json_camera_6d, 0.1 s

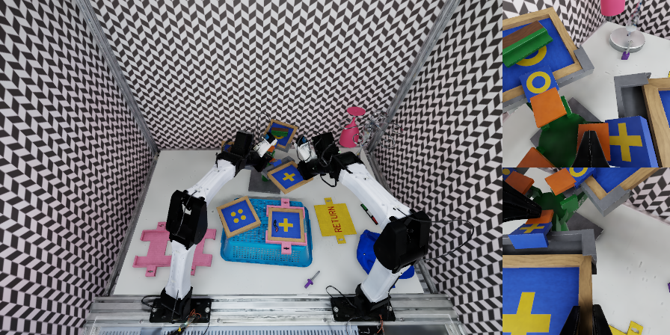R 195 3 885, -30 7 95, 87 -39 30, 13. L 75 -40 943, 69 -4 72, 57 65 -51, 0. Camera 905, -1 -63 -78
{"right": {"position": [0.195, 0.003, 0.885], "rotation": [-0.396, -0.917, -0.056, 0.869, -0.394, 0.298], "gripper": 0.013}, "left": {"position": [0.075, -0.040, 0.943], "rotation": [0.450, -0.760, -0.469, 0.567, 0.649, -0.508], "gripper": 0.000}}

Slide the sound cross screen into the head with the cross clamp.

{"right": {"position": [0.188, -0.005, 0.896], "rotation": [-0.389, -0.920, -0.052, 0.875, -0.386, 0.292], "gripper": 0.000}, "left": {"position": [0.078, -0.033, 0.947], "rotation": [0.459, -0.767, -0.448, 0.561, 0.641, -0.524], "gripper": 0.000}}
